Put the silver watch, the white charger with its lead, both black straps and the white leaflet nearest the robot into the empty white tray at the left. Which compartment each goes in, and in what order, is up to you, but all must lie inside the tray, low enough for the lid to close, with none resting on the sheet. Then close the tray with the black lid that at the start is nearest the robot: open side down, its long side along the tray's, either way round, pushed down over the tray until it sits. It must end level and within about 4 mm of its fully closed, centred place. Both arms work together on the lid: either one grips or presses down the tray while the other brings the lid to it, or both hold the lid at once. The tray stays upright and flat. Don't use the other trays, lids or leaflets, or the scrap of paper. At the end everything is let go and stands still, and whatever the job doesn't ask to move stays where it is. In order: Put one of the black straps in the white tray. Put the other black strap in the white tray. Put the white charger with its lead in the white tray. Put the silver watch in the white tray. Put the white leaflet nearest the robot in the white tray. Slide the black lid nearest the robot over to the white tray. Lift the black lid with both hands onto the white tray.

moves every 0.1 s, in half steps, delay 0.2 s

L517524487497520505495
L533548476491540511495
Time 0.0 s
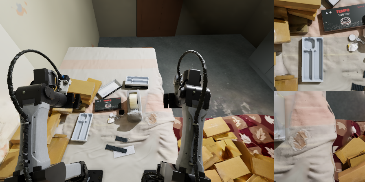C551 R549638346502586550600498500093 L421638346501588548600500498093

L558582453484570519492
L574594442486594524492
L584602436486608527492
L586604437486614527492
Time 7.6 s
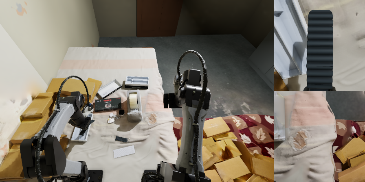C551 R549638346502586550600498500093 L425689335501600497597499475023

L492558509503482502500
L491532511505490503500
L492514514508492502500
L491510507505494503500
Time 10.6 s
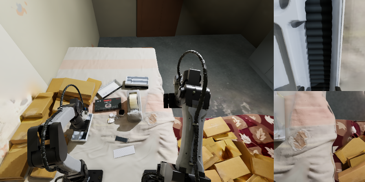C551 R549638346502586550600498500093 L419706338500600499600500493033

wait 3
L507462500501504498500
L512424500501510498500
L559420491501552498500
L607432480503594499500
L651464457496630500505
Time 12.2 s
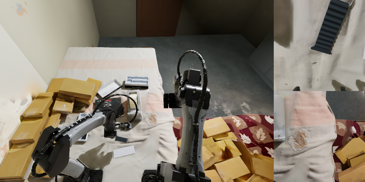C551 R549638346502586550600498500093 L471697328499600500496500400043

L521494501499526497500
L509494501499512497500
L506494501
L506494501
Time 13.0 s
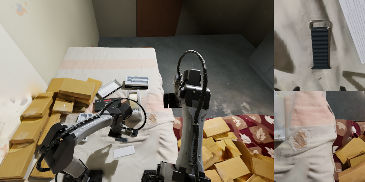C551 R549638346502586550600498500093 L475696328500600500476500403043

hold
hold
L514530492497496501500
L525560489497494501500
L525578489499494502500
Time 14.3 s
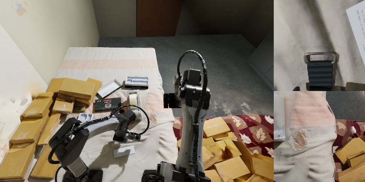C551 R549638346502586550600498500093 L480710327500600500476500403043

L493512491499496502495
L495510492499496502492
L498506496499498502492
L500500500500498500492
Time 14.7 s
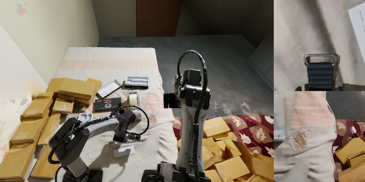C551 R549638346502586550600498500093 L479711327500600499478499403038

L500500500500500500492
L500498500500500500492
L500498500500500500492
L500498500500500500492
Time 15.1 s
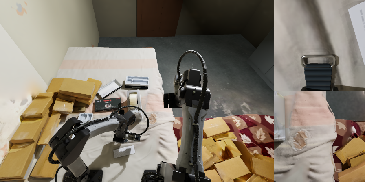C551 R549638346502586550600498500093 L479712327500600499479499402026

L500498500500500500492
L500498500500500500495
L500500500500500500495
L500500500500500500506
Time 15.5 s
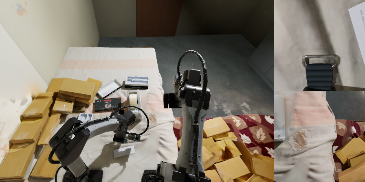C551 R549638346502586550600498500093 L479712327500600499479499402023

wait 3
L500466500
L500434500
L488394505500492500500
L479364508504482498500
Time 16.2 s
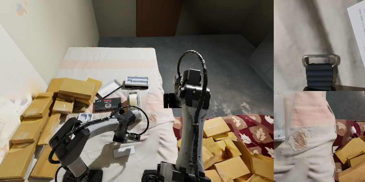C551 R549638346502586550600498500093 L479711326499600498479498402023

L427392513503444499500
L378432514496408502500
L342472515492380505500
L337492512491370504500
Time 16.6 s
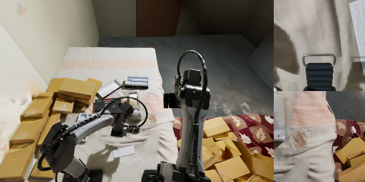C551 R549638346502586550600498500093 L475695330502600502494502400023

L344496512495368501500
L350494518499366502500
L355492521500368500500
L358492523502368501500
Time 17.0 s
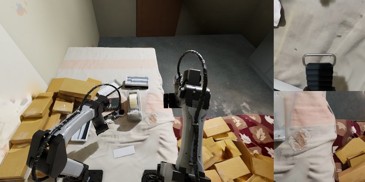C551 R549638346502586550600498500093 L445693335500600499566499425023

L376506521502384501500
L395518524502400501500
L437536523502436501500
L468546523506466501500
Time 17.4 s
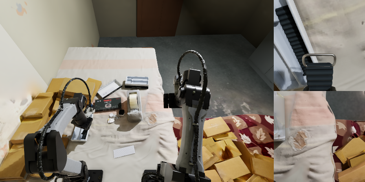C551 R549638346502586550600498500093 L425694337500600498597499474023

L489544519508486502500
L496542511506494501500
L497536512506496501500
L496534514
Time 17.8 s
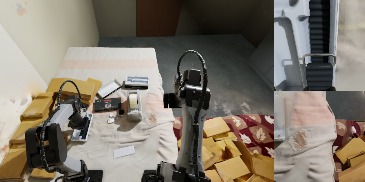C551 R549638346502586550600498500093 L419701338501600497600499494023

L496524511
L497514510
L497506510
L499504506
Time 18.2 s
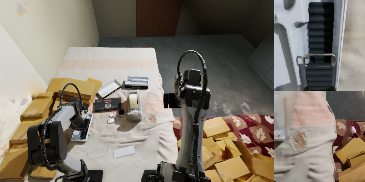C551 R549638346502586550600498500093 L419705339501600498600499495023

L498504503502500501514
L499504502499500502509
hold
hold
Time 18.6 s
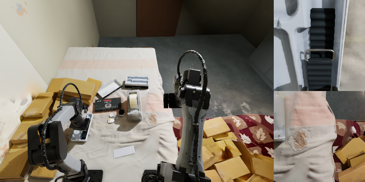C551 R549638346502586550600498500093 L419706340500600500600500496030

hold
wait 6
L500466500
L502434501500498500500
L543426526502466501500
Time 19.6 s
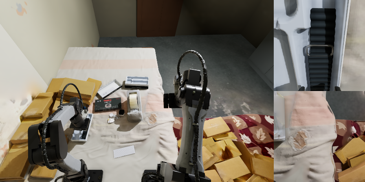C551 R549638346502586550600498500093 L419706339501600499600499496032

L584430547503434502500
L623454559502404501495
L634478561497382498495
L633496563495368497494
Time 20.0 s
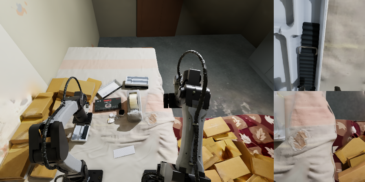C551 R549638346502586550600498500093 L430696347499600502599500514030

L632498564497362498500
L624494565498364499495
L620492564499368497500
L592494545497388498500
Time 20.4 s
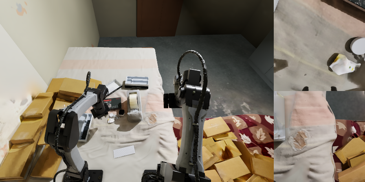C551 R549638346502586550600498500093 L451697357499600500580500560024

L565496527496410500500
L527494505493438500500
L508494495493462500500
L497494489493480500500
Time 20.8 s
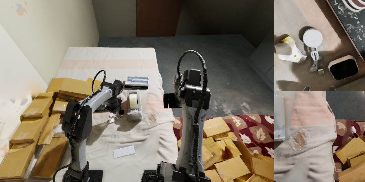C551 R549638346502586550600498500093 L468697367500600502543498590022

L496494491495490501500
L498494492496494500500
L497494493
L499494495
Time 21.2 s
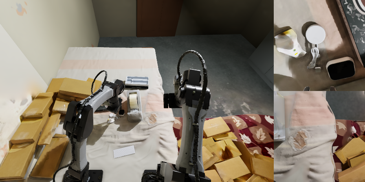C551 R549638346502586550600498500093 L468697366500600501532499595022

L499496497
hold
hold
hold
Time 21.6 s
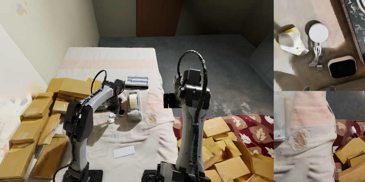C551 R549638346502586550600498500093 L468697366500600500531500595022

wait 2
L485524505
L474546508
L472566509
L477576507499504502500
L492566509502506501500
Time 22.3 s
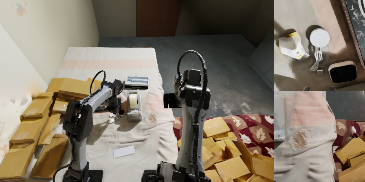C551 R549638346502586550600498500093 L466699366500600499529501596022

L499552509505508499500
L501540510505506499500
L500534507505506499500
L500526507504504500500
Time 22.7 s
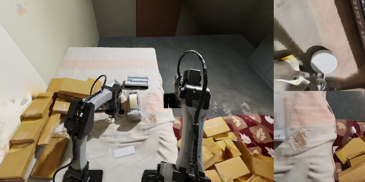C551 R549638346502586550600498500093 L464708366499600497529503596022

L499520502
L497514501
L498512499
L498510496502504501495
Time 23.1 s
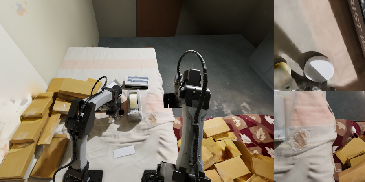C551 R549638346502586550600498500093 L464711367500600499530501595022

L497508498500504500495
L498504499502504501492
L499500502502502501492
L499500502500500500493
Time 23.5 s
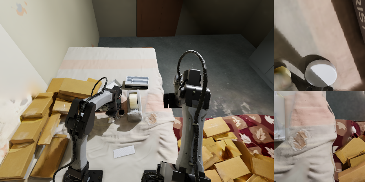C551 R549638346502586550600498500093 L464712367500600499531501595017

L497500498499500502495
L498500496499500502495
L498500496499500502495
L498500496499500502495
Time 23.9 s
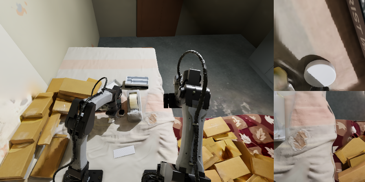C551 R549638346502586550600498500093 L464712367500600499532500595010

L498500496499500502506
L498500496
L498500496
L498500496
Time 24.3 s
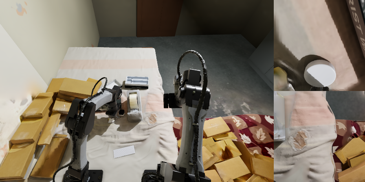C551 R549638346502586550600498500093 L464712367500600500532500595010

L498500496
L498500496
hold
hold
L498500496
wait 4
L498464496
L498430499
L471400485500520500500
L450374487506538494500
L407394468510568492500
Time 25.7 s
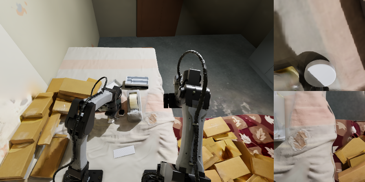C551 R549638346502586550600498500093 L462710364497600495532506594010

L373428452508592491500
L357466436504610493500
L359482440504622493500
L364482452508628491500
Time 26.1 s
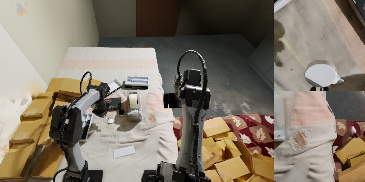C551 R549638346502586550600498500093 L445698356497600496557505582010

L366478460513632489500
L374488469518628490500
L383502474517622491500
L428524499519592495500
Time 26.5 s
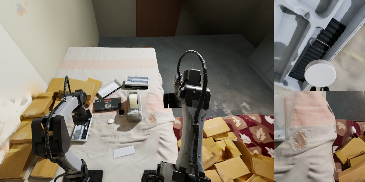C551 R549638346502586550600498500093 L417698340499600491593504536010

L464538525521564496500
L489536542524538498500
L496530554524522498500
L498528555523512497500
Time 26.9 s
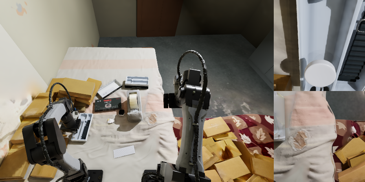C551 R549638346502586550600498500093 L408703334500599489600501505010

L499528553520508498500
L499518548520504498500
L500506547520504498500
L500504544518502497500
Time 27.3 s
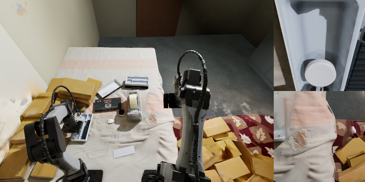C551 R549638346502586550600498500093 L408708335499600491600501499010

L501500542516502496500
L502498543516502496514
L503496541516502496508
L502494536514502497500
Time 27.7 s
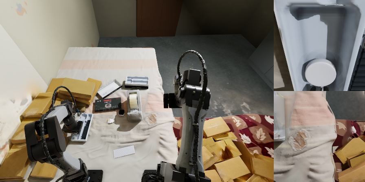C551 R549638346502586550600498500093 L407710335499600493600501498011

L501494529512502495500
L501492522509500496500
L501494514505500499500
L501496510
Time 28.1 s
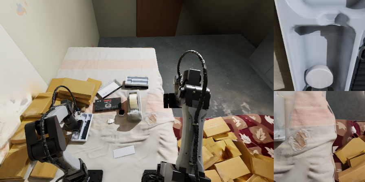C551 R549638346502586550600498500093 L407710339499600497600500497018

hold
hold
hold
hold
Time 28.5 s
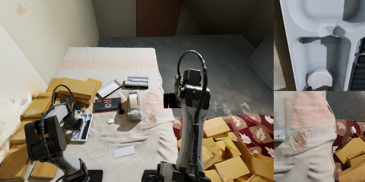C551 R549638346502586550600498500093 L407709341500600500600500497018

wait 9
L501464498
L501426498
L543412521500472500506
L587414538500444500506
L634446549497414498511
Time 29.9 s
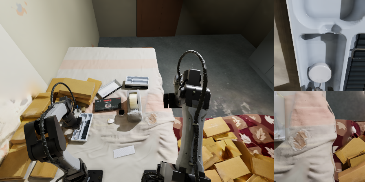C551 R549638346502586550600498500093 L408702343500600499600500499019

L649474551494392494508
L652496553491376492512
L649506558489366491509
L649502566491362495513
